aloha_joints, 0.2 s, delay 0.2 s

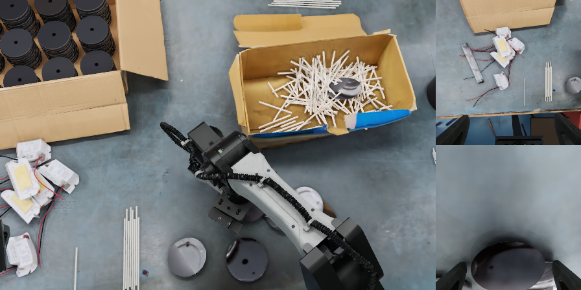R joints 37 144 124 -79 6 -18, 367 -54 16, -6 -18 -98, 82 -57 5, 93. L joints 13 77 97 -85 6 12, 268 355 311, 44 -1 -90, 1 -100 2, 94. Camera 119 14 1071, 33 -1 -94, -4 -100 0
[0.233, 1.337, 1.697, -1.484, 0.113, 0.201, 1.00, 0.644, 2.518, 2.165, -1.376, 0.107, -0.306, 0.99]

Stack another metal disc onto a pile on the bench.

[0.233, 1.337, 1.697, -1.484, 0.113, 0.201, 1.00, 0.644, 2.516, 2.190, -1.407, 0.101, -0.304, 0.99]
